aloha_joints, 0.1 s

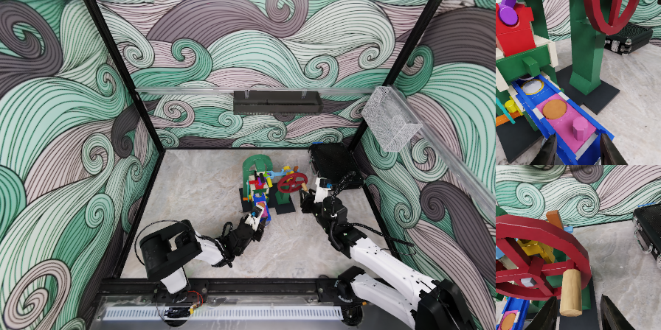R joints 28 56 26 13 13 20, 318 -180 194, 93 23 -29, 15 -95 -26, 41. L joints -60 95 23 53 -25 -8, 256 0 98, 79 -54 -28, -57 -82 -1, 40. Camera -126 57 887, 64 0 -76, 0 -100 0
[-1.054, 1.655, 0.405, 0.927, -0.429, -0.133, 0.43, 0.482, 0.978, 0.446, 0.220, 0.227, 0.352, 0.44]

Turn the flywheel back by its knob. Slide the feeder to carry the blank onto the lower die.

[-1.044, 1.664, 0.424, 0.939, -0.412, -0.127, 0.44, 0.478, 1.005, 0.476, 0.256, 0.219, 0.338, 0.45]
